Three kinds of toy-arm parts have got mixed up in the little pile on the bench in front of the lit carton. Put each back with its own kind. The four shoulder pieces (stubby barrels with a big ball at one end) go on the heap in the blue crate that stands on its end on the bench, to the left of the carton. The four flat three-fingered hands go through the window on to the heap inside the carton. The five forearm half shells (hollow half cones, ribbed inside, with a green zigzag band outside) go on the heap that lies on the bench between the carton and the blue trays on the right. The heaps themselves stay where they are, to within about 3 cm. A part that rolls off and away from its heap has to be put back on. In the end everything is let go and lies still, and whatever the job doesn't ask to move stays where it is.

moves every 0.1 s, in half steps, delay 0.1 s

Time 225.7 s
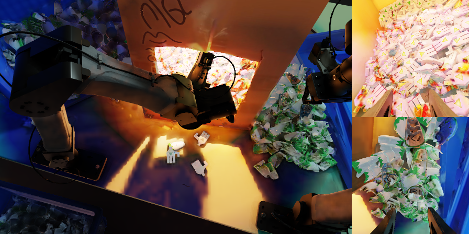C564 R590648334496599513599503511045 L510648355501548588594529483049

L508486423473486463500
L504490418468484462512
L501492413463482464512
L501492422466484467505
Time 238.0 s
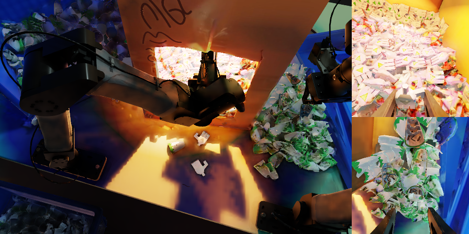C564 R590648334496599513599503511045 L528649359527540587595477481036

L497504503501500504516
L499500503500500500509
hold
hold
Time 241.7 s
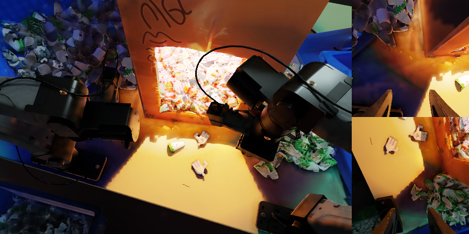C564 R541639300497600506542496591045 L462647324511586550598498482051

R420498525500470494500 L458506506471520514500
R423500523500470494500 L465504503475520513500
R422506520500466494500 L467504503474522511500
R418508521498462494500 L470500506473522509500
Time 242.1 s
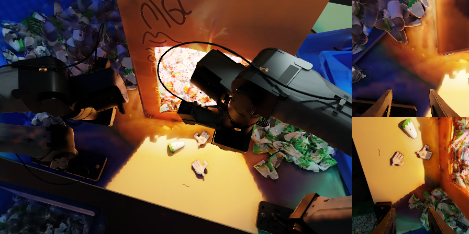C564 R528639303499600504529497596045 L455648328506592539598502482051

R428510518498464494500 L477498506477522506500
R428520518496462493500 L479492507475526502500
R426526518496458493500 L479488513473524503500
R436526515496462495500 L487484513478524499500
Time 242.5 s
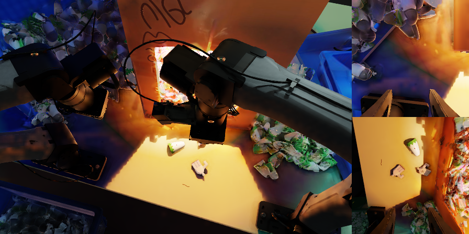C564 R516640307500600503512497599045 L447650331500596526598505481051

R441542511496462495500 L490482520476526497500
R445548512497462497500 L485480526476524497500
R443552513496462499500 L485478530476524497500
R463538504495472497500 L498480520485524494500
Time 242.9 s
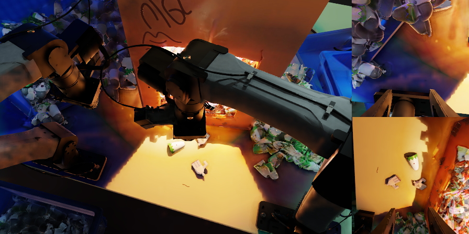C564 R508646311502600501495499600045 L442650335496599512597507477051

R473534501497476499500 L509482509495520491500
R475534500499478503500 L516478503501514489500
R478540499498480501500 L516478503503508491500
R487546494496482495500 L514478504503504491500
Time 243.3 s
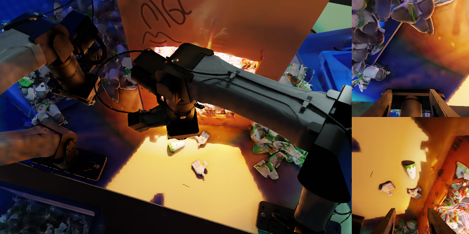C564 R504650313500600501485499599045 L440650337496600506595506470051

R494548489494484494500 L514480504504504492500
R497546486493486492500 L511484503504502492500
R499544485493488492500 L506490500
R498544488494488494500 L504494499
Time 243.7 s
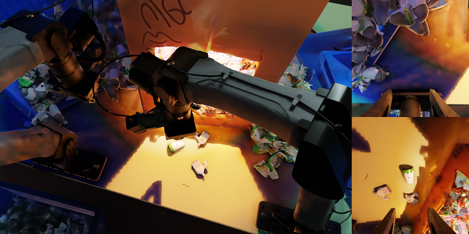C564 R502654314500600501480499598045 L442649337499600507595503468051

R498544488494488494500 L502496499
R501540485494490494500
R503536484494492494500
R503530484496494493500
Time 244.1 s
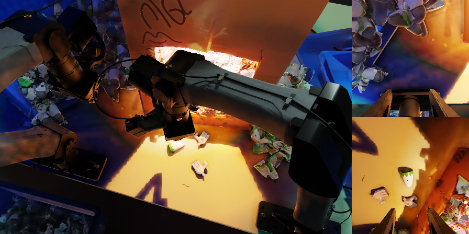C564 R501656314500600501477499597045 L442648337500600507595502468051

R503528484496494493500
R503526484496496493500
R503526484496496493500
R503520489496496493500
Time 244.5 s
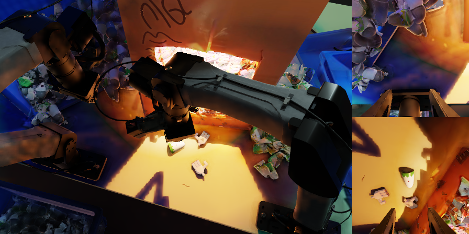C564 R502658314500600500476500597045 L442648337500600507595502468051

R502514493
R501506497
hold
hold
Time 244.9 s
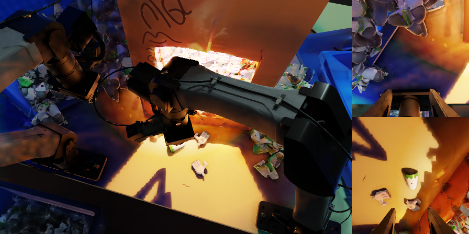C564 R502660313503600499474502597045 L442648337500600508595502468051

hold
R497530499500494500500
R493560498500488500500
R494582494499482498500
R499570492497486497500
R503550495497492499500
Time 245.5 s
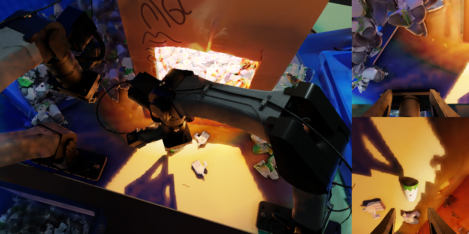C564 R500670312502600499469501595045 L442648337500600508595502468051

R502532499
R501528502
R502528499
R502528499
